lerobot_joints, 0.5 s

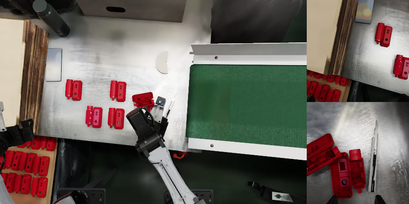R joints 32 96 70 -46 22 47, 345 -94 117, 44 -17 -88, -34 -94 2, 43. L joints 29 85 98 -75 9 16, 308 368 294, 49 9 -87, 17 -98 -1, 94. Camera 286 -92 1083, 12 1 -99, 0 -100 -1
{"right_j1.pos": 31.7, "right_j2.pos": 96.1, "right_j3.pos": 70.0, "right_j4.pos": -46.0, "right_j5.pos": 22.3, "right_j6.pos": 47.0, "right_grip.pos": 46, "left_j1.pos": 28.9, "left_j2.pos": 84.6, "left_j3.pos": 98.1, "left_j4.pos": -74.7, "left_j5.pos": 9.2, "left_j6.pos": 16.2, "left_grip.pos": 99}

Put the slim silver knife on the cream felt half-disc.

{"right_j1.pos": 29.7, "right_j2.pos": 89.9, "right_j3.pos": 64.9, "right_j4.pos": -43.0, "right_j5.pos": 26.8, "right_j6.pos": 48.0, "right_grip.pos": 44, "left_j1.pos": 28.9, "left_j2.pos": 84.6, "left_j3.pos": 98.1, "left_j4.pos": -74.7, "left_j5.pos": 9.2, "left_j6.pos": 16.2, "left_grip.pos": 100}
